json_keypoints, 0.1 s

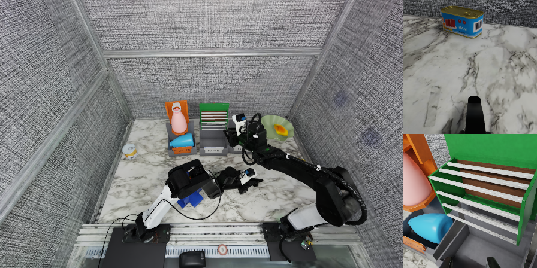R 398 -67 246, 79 56 -27, 53 -83 -18, 26. L 226 -206 44, 18 -95 -26, -98 -19 1, 13. Camera -156 56 856, 66 1 -75, -1 -100 -2
{"right": {"points": [303.7, -133.5, 278.7, 385.9, -47.8, 250.1, 410.0, -85.7, 242.1]}, "left": {"points": [204.2, -91.7, 74.8, 209.7, -208.7, 43.7, 242.3, -202.3, 43.5]}}

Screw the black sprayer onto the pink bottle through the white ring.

{"right": {"points": [307.8, -104.1, 295.4, 388.6, -16.1, 269.6, 413.3, -53.6, 260.0]}, "left": {"points": [203.8, -91.0, 98.2, 216.1, -206.6, 66.9, 235.7, -202.8, 66.8]}}
